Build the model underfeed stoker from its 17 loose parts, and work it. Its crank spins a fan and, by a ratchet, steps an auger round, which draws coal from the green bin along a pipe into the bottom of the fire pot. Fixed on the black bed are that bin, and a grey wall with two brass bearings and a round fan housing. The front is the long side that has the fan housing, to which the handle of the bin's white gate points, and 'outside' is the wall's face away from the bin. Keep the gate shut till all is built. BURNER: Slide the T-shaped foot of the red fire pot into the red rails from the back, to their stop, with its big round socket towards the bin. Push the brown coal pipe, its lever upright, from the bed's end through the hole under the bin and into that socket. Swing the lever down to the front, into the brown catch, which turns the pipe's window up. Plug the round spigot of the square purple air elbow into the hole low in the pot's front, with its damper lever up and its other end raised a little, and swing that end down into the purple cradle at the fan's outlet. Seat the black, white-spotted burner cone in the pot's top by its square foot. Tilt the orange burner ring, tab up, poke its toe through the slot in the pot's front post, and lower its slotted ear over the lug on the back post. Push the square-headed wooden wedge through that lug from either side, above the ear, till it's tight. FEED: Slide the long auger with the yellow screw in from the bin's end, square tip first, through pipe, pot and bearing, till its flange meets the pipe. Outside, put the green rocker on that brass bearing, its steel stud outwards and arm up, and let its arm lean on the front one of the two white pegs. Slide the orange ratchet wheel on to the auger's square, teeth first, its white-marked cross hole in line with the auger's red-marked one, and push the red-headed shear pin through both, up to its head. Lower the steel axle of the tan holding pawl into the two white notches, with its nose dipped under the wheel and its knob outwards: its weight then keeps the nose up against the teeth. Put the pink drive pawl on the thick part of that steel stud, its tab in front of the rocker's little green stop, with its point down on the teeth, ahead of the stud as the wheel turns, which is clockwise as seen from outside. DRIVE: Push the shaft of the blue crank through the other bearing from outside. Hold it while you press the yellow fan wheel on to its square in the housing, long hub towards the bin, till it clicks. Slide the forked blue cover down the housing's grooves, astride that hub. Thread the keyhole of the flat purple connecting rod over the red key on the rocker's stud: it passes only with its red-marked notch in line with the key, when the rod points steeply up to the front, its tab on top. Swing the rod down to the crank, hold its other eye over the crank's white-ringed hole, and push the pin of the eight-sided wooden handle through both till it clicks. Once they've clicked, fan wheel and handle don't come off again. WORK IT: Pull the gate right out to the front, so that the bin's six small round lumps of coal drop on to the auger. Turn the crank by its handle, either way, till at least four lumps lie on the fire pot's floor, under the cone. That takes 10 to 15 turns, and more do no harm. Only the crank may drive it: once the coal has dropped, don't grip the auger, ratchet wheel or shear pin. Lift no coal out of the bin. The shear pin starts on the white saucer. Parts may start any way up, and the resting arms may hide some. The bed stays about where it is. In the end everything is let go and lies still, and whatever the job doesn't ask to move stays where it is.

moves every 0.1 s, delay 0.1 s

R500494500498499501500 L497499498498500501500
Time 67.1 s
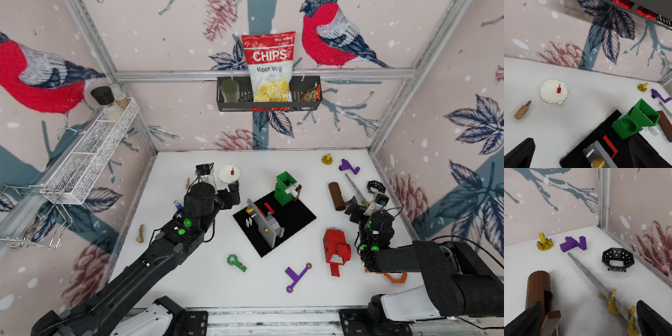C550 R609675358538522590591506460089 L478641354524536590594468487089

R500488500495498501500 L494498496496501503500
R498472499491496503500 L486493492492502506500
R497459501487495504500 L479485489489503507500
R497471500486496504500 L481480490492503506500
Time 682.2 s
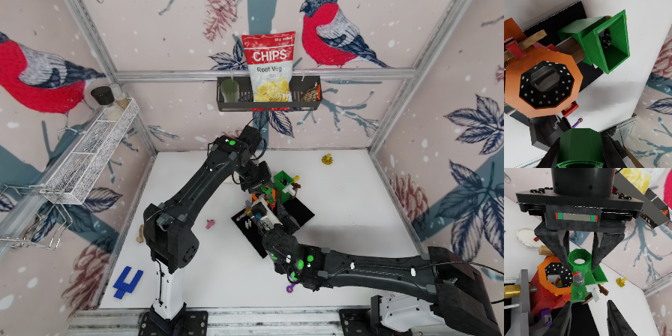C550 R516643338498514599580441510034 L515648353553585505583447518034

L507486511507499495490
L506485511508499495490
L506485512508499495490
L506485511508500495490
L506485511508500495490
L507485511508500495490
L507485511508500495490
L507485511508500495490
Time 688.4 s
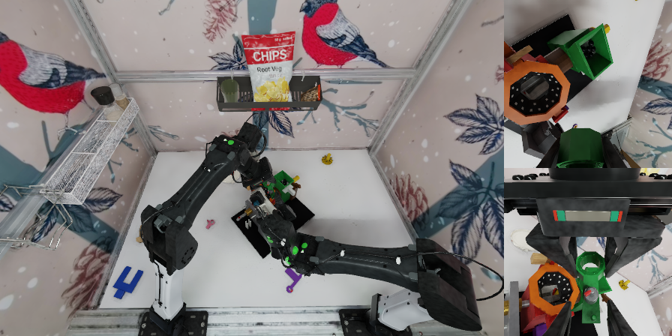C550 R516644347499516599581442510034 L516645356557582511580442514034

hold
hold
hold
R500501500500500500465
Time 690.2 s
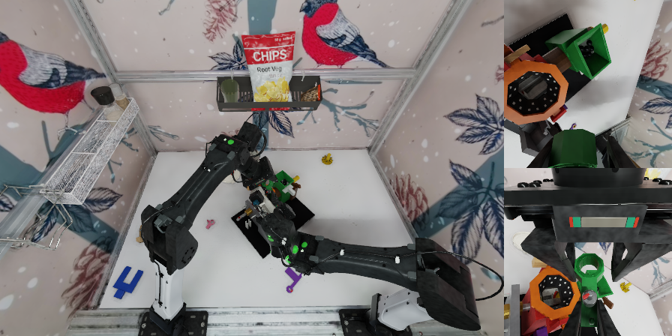C550 R515644348497515599581443511015 L517644356558581511580441515045

R502502499 L498503500
R502502499 L498503500
R502502499 L499503499
R502502499 L499503499
R502502500 L498503500
R502503499 L498503500
R502502500 L498503500
R502502500 L499503500
R501502500 L498503500
R501502500 L498503500
R501502500 L498503500
R501502500 L499503500
R501502500 L499503500
R501502500 L494495498
R501502500 L489486497501500501500
R501502500 L484474493503501500500
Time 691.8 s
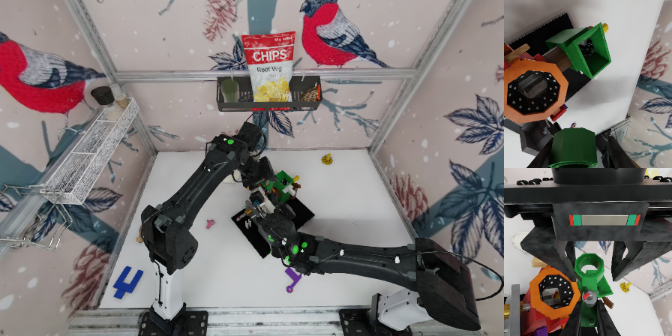C550 R515644348497515599581443511015 L517644355557581510580442515045

R501502500 L480464491504501499500
R501502499 L481467491504502499500
L471472488506502502500
L460480484507502505500
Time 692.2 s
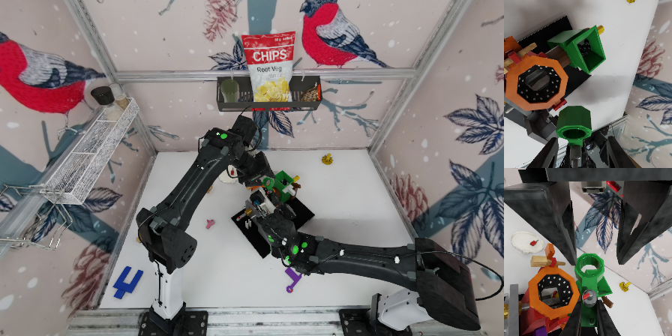C550 R515644348498515599581443511015 L513637355558581511579441515045

L462486484506501506500
R499496496500499498490 L458488485509501507500
R500492491499497497490 L456490488513502508500
R500489489499497497490 L453493489514502509500
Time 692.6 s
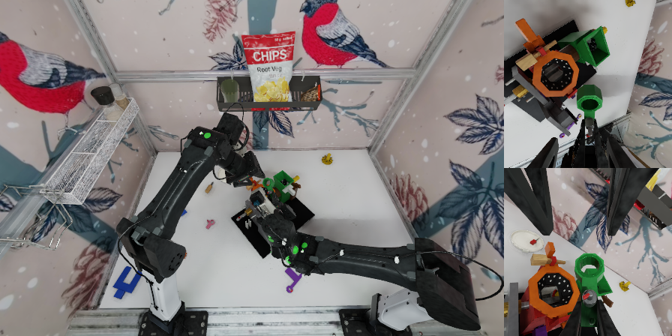C550 R516645348498516599580441511015 L502634350556582514581443511045

R499488486499495494490 L451489492517502509500
R496487482498493493490 L451488492518502510500
R494488481498492491490 L450491490517502511500
R495489485498494493490 L463494494513501509500
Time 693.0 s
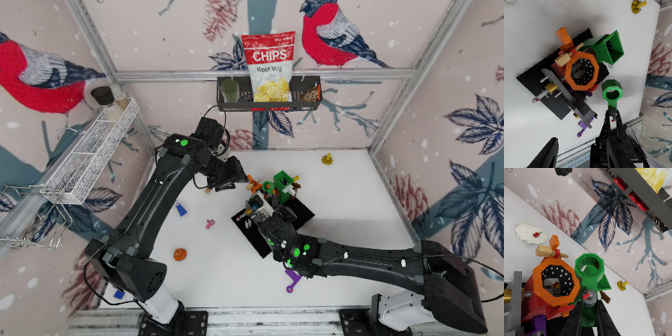C550 R515645345496519598575436515015 L490632347551583522584446505045

R492491487498493492490 L463496492511501510500
R489492487498493490490 L460498490510501511500
R486491486497492489490 L452499485510500513500
R487488488498493493490 L459497486509500511500
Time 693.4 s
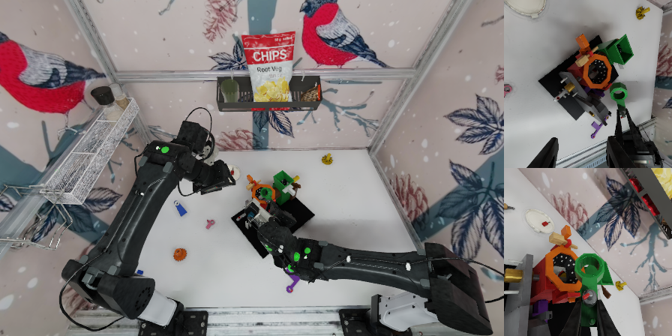C550 R514648341493524597566428522015 L480631344547584529587451501045

R485492489498493491490 L460495484509500512500
R484497489497493489490 L457497484508500513500
R480499488496491487490 L450499483508498514500
R476503488496491484490 L447498481508497515500
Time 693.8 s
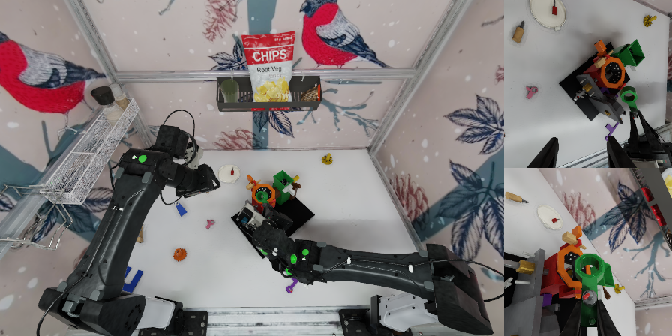C550 R509648338489528595555422530015 L467629341539584538591458499045

R476508488495490482490 L448497479508498516500
R478508488496491483490 L455498481507498516500
R477510487495490481490 L462500484505499514500
R475510486495490479490 L467502486503499513500
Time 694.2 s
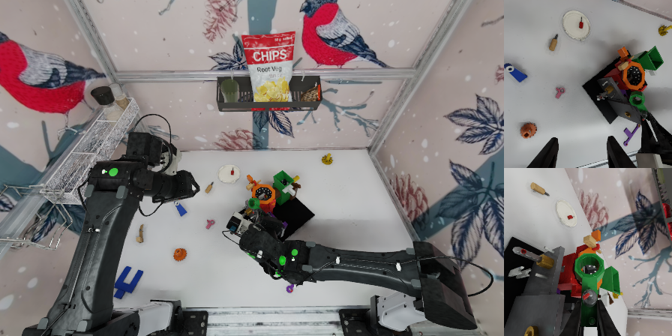C550 R504652335487535593540416537015 L455627337529584546594467501045

R472511485494489477490 L476503490502500510500
R472512484494488475490 L485504491501500508500
R474513484494488474490 L493504497501501505500
R476513484494488474490 L497503502501501503500
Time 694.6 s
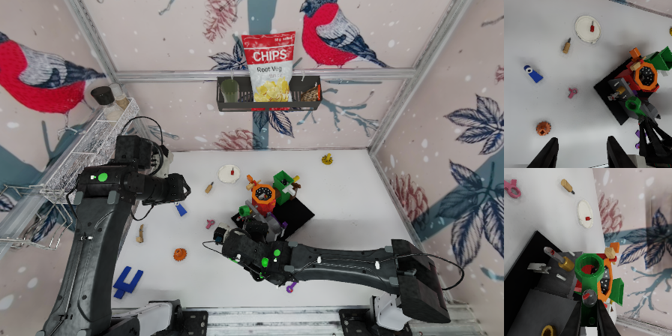C550 R494657331487544589514412546015 L450627336524584548596472501045

R476514484493488473490 L497502502
R477515484493488473490 L496502502501500503500
R478516485493489472490 L496502502501500503500
R480518485493489472490 L496501502502500503500
